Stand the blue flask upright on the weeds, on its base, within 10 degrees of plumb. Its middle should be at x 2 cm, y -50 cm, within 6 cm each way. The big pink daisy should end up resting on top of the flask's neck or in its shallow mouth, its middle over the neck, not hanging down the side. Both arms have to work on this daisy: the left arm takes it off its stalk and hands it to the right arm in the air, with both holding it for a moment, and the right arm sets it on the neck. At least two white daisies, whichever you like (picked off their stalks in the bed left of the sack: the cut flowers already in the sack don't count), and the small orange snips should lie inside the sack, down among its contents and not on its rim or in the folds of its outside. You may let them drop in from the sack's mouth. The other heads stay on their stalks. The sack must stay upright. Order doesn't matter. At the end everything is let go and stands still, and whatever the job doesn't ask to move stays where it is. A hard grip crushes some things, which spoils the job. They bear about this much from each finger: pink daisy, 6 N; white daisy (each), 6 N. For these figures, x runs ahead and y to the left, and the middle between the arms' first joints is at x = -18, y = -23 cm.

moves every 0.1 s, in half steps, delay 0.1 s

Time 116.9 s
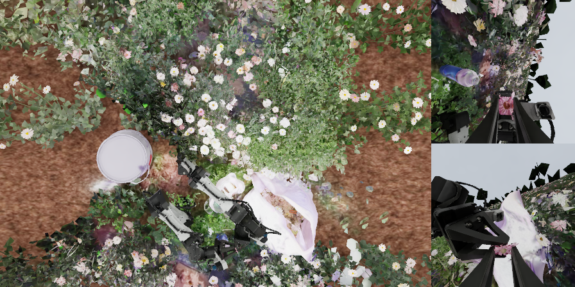C592 R536917122596480522528539412024 L536917121486545412493411455023

L500498500500500500522
L500498500500500500513
R499498504 L500500500
R499498506
R499498506
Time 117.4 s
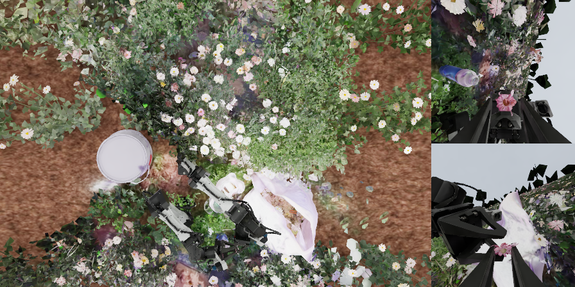C592 R536917121596480520527539412024 L536917121486545412493411455045

R499498506
R499498504
R499498506 L500500514502502502500
R499498506 L501496531503504505500
R485500505496492499500 L511482553502500498500
R473504501494488501500 L524476571503494492500
R472524477481498507500 L528466586504474476500
R479548456469508515500 L522450597503458462500
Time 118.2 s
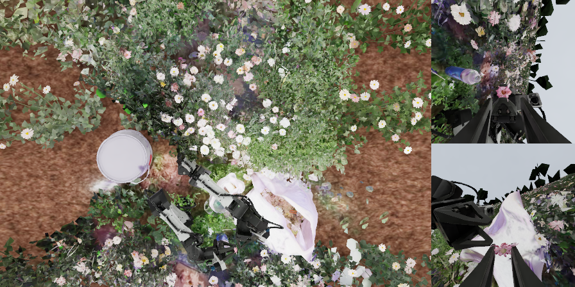C592 R534916120596481522528537411024 L539912129491545411491411456045

R492558450460516521500 L491452586502464464500
R500560451455520527500 L475438571498474465500
R501550462452518530500 L487456538496484475500
R498550465454518533500 L507492516500488488500
R491556472461518538500 L520514501505490497500
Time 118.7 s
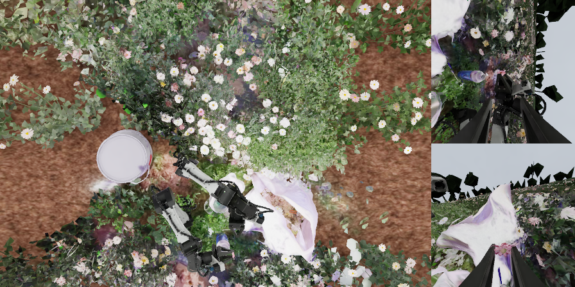C592 R533922112599498515515512402024 L534903143510544411483412455045

R486562477470518544500 L522514500505492497500
R473562489479518551500 L520510501503492496500
R464560500486516556500 L520508501503492496500
R448558509501520565500 L516508499503494496500
R438558516514524571500 L512506500
